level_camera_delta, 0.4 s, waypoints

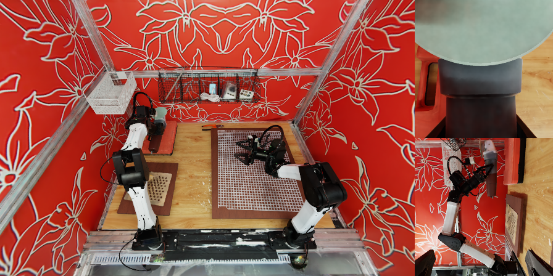R 142 676 495, -97 2 25, 1 100 -4, 90. L -299 725 678, 10 80 60, 99 -10 -3, 57. Camera 872, -1 76 65, 100 1 0

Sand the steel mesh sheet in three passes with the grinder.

R500500500500500500499 L568484484502503468460
